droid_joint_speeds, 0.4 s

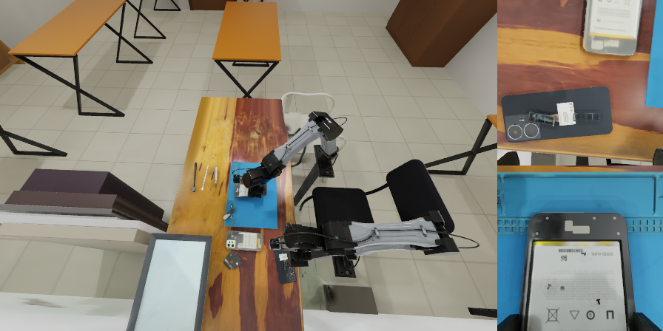R joints 31 117 82 -36 11 29, 407 -24 44, 37 0 -93, -1 -100 0, 77. L joints 2 67 49 -51 -1 -3, 254 243 130, 36 4 -93, 9 -100 0, 92. Camera 399 325 881, 2 -50 -87, -100 -5 0

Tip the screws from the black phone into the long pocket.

[0.00, 0.02, 0.04, -0.05, -0.01, 0.00, 0.30, 0.00, 0.00, 0.00, 0.00, 0.00, 0.00, 0.00]
